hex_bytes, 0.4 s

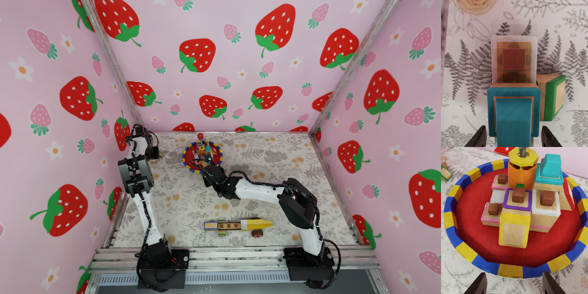R -44 775 479, -33 54 77, 91 -5 42, 49. L -386 871 619, -5 97 25, 98 0 20, 49. Camera 904, 1 78 63, 100 -2 0

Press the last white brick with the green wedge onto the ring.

80080080080080080075A7FA7FF827800800800765
